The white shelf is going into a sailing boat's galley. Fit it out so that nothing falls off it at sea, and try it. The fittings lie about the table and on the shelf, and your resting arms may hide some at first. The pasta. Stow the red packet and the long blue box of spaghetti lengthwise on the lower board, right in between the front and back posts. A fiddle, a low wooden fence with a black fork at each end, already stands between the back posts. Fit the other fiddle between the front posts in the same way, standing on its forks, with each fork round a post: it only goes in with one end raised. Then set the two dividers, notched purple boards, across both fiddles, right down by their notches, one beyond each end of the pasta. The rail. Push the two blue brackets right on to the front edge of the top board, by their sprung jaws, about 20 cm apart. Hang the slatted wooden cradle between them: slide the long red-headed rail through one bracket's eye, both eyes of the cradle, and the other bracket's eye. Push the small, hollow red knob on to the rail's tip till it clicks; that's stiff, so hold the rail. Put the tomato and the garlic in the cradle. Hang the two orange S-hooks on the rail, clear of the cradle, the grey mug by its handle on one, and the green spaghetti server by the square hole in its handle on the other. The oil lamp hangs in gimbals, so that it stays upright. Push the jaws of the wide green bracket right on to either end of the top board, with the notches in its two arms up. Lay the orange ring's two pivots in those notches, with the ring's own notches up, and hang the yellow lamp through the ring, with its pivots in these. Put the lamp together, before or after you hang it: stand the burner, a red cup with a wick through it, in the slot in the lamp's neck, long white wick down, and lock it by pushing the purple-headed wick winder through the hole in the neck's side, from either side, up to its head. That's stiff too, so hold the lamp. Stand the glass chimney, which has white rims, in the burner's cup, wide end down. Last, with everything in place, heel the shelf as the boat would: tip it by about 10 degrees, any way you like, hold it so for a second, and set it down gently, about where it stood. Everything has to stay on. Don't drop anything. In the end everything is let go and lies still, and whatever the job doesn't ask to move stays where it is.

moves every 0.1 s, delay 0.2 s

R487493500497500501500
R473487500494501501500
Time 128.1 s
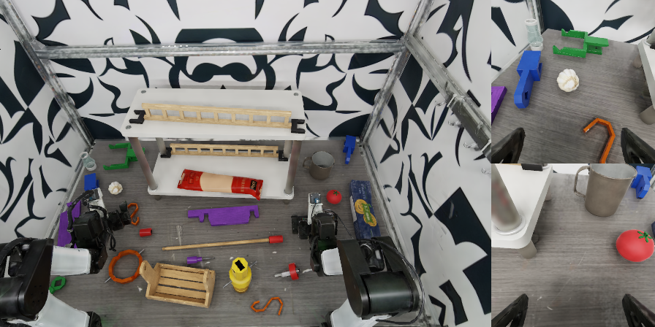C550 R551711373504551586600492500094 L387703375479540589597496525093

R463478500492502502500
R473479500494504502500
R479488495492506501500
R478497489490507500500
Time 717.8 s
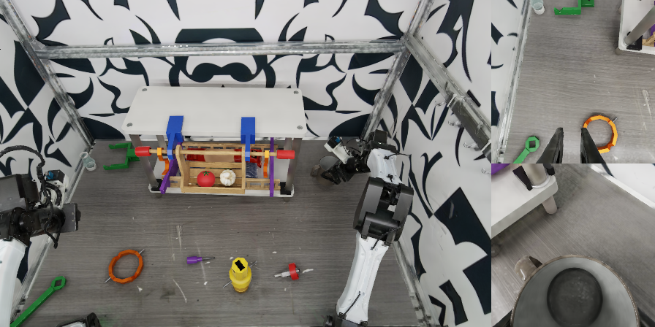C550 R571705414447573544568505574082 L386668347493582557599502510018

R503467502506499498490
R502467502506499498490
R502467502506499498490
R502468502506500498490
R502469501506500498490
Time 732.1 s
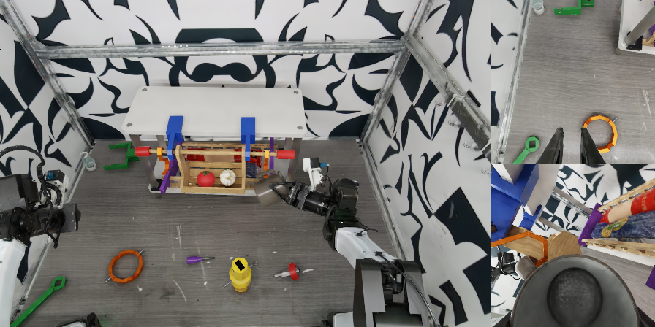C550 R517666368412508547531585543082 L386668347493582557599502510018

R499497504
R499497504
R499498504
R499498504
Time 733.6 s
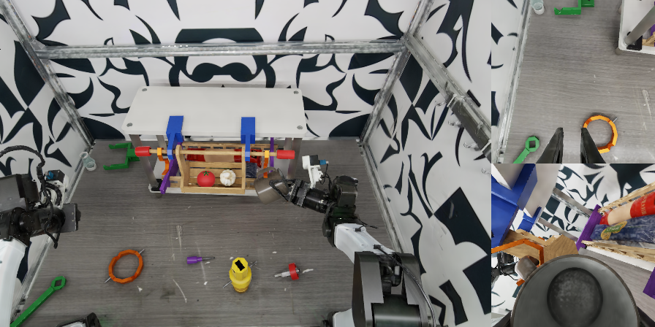C550 R517666370412508546530585544082 L386668347493582557599502510018

hold
R499501501502499499490
R499502502504499499490
R498504503505499500490
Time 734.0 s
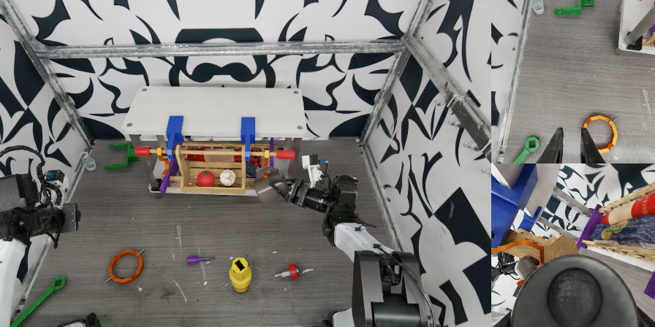C550 R517666370411508546530585544082 L386668347493582557599502510018

R498504504505500500490
R498504503505500500490
R498505502505500500490
R498506502505500500490
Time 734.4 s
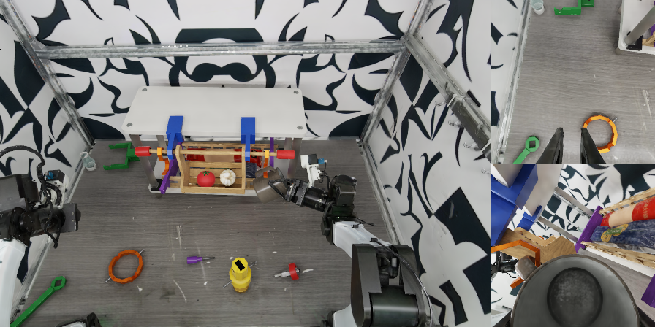C550 R517667371411506545530582549082 L386668347493582557599502510018

R498508502504501500490
R498508502504501500490
R498509502504501500490
R499509501
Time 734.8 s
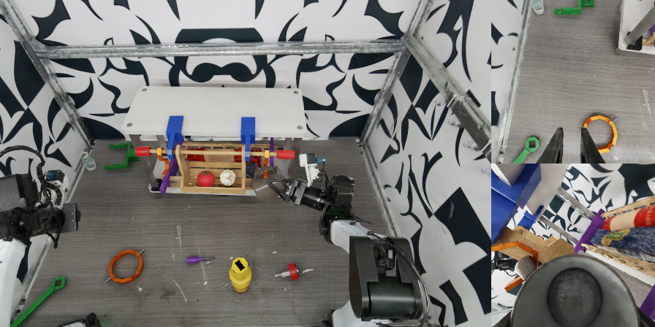C550 R516667373410503544529579554082 L386668347493582557599502510018

R501508499
R501506498
R501507498
R501508498497502500490
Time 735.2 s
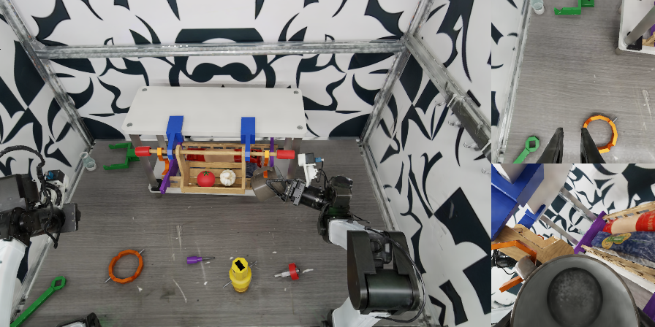C550 R515667373410501544529576557082 L386668347493582557599502510018

R501508498497502500490
R501508498497502500490
R501508498497502500490
R501508498497502500490
R501508498497502500490
R501507498498502500490
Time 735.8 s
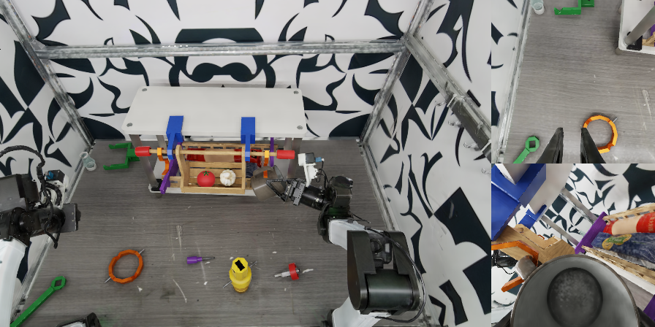C550 R515667373410501544529576557082 L386668347493582557599502510018

R501504499
R502503501
R501503501
R501502501
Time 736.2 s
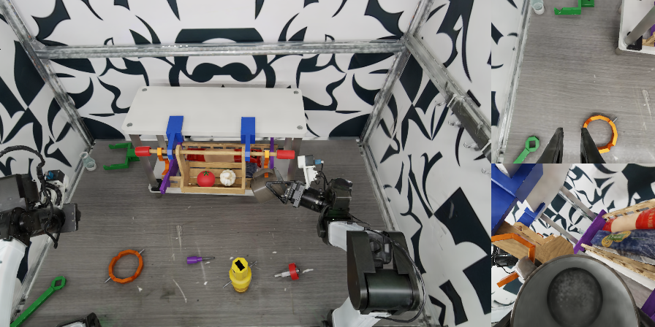C550 R515669372410502544529577557082 L386668347493582557599502510018

R501502501
R502503501
R502502501
R501503501
R501503501
R502503501
R501502501
R501503501498501500514
R502502501498501500512
R501502501498501500511
R501502501
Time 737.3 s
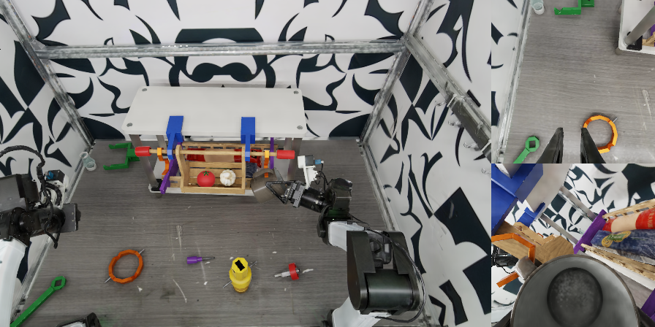C550 R515669372410502544529577557092 L386668347493582557599502510018

R502503501
R501502501
R501503501
R502503501
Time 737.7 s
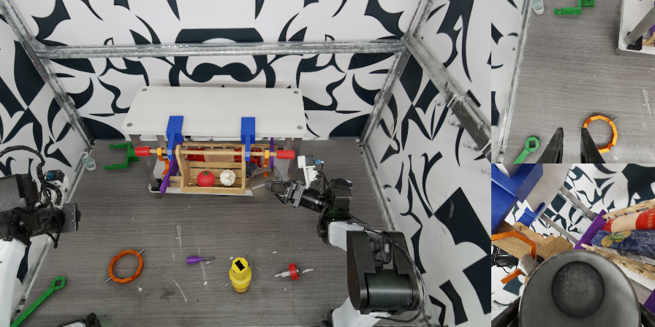C550 R515669372410502544529577557093 L386668347493582557599502510018

R501502501
R501503501
R502503501
R501503501
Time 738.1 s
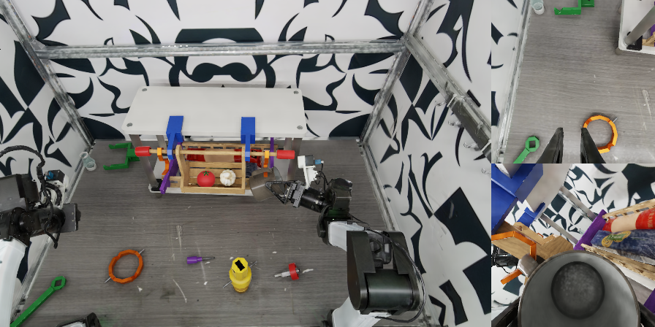C550 R515669372410502544529577557093 L386668347493582557599502510018

R501503501
R501502501
R501502501
R502502501
R501503501
R501503501
R502502501
R510503497 L492510492496505501500
R518503492 L484520483492509502500
R520502491 L483523480490510502500
R522500487 L486530477487515502507
R522498485 L488532475486518502507
R519499485 L490529476487517501500
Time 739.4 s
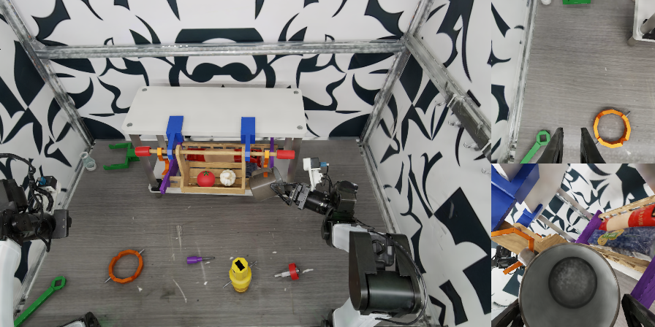C550 R520669371411502546530577556093 L379672342492585552600506506021

R522500484 L490531475487518501500
R523500482498499499500 L490531475487520501500
R522501483 L491529476488518500500
R520502484495501494500 L491530475487518500507
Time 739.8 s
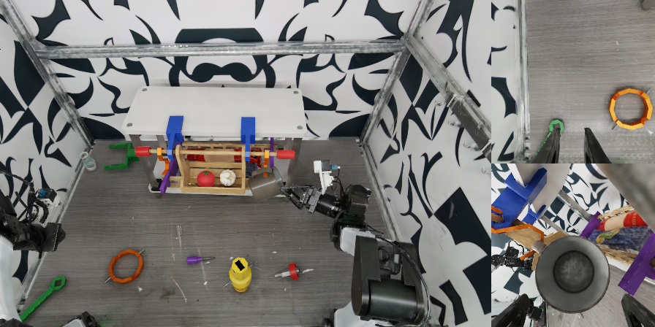C550 R528669368412502547531576557093 L372680335494591542599509494025

R519506484492503490500 L490530474487519500507
R517506486491504490500 L492528475488517499500
R517508486490505488500 L490529473487517499500
R516515486486507487500 L488530471486518500500
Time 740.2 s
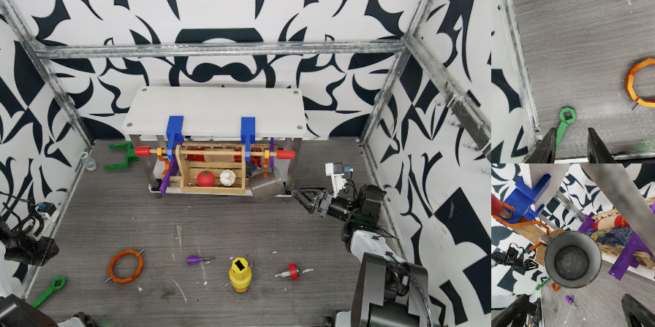C550 R534665365414508550540571557093 L366688329497595531597510480031

R514515487486507488500 L489528473487516500500
R515514485487508487500 L488529472486517500507
R516512484487509485500 L486530471486518501507
R515509485489508487500 L487527473487515501500
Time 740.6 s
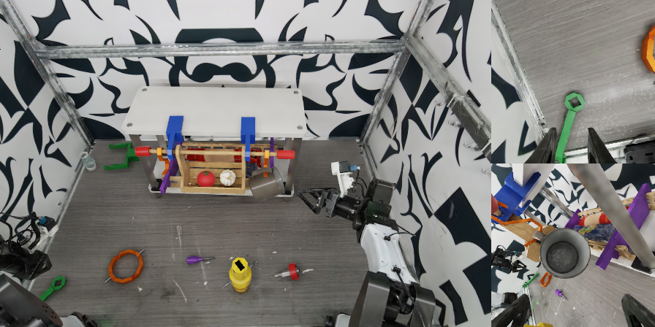C550 R539667363419523555553568550093 L360696322499598521594508466034

R516505485490508486500 L486529472486516501500
R517505485489509485500 L485529471486517501500
R516505486490509487500 L487527473487515500500
R518503485490510485500 L495519479490511499500
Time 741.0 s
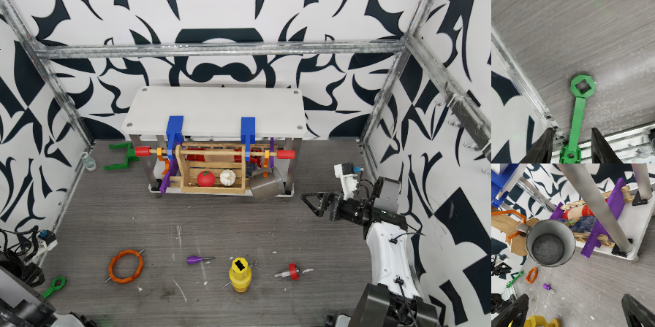C550 R543668361429538559567562541093 L353703315497599510588508453038

R520504484489511484500 L501510488494507498500
R523502484489512481500 L505505492496504497500
R525502483489513480500 L508505492497502496500
R526503482488514479500 L509505492497501496500
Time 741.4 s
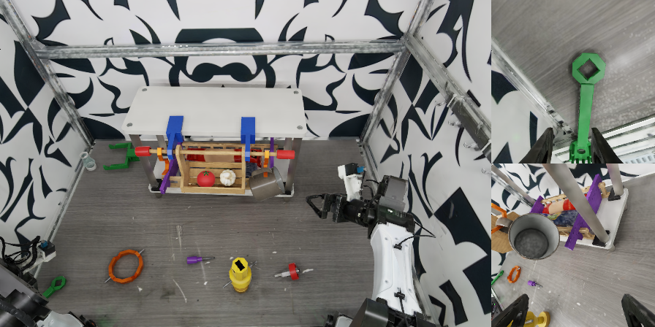C550 R549668359442552563580551532093 L350707312494600504584507446038

R527504481488514479500 L509505492497501495500
R526504481488514479500 L509505492497501495500
R526503480488514479500 L510505492497501495500
R518503484490510485500 L510505493497501495500
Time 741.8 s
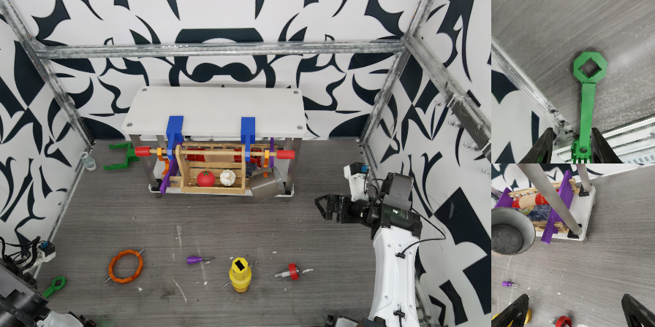C550 R556667356464567565593533517093 L350707312494600504583507445038

R518502484491510486500 L510505493497500495500
R517502485492510487500 L510505492497500495500
R516500485493509487500 L510505492497500495500
R512497488495507491500 L510505493497500495500
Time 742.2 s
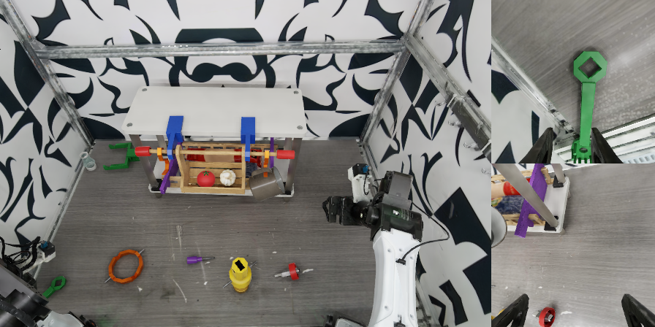C550 R562668353481576563598518507093 L350707312494600504583507445038

R511497489495507492500 L510505493497500495500
R510497489495507493500 L510505493497500495500
R510497489495507492500 L510505493497500495500
R511496488495507492500 L510505493497500495500
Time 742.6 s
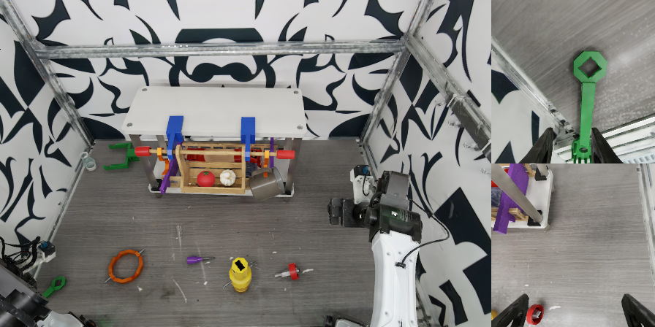C550 R565668352492579561600508502093 L350707312494600504583507445038

R511496488495507492500 L510505493497500495500
R508496490496506495500 L509504494497500495500
R505497491497505497500 L506503495498500497500
R502497492498504499500 L503501497
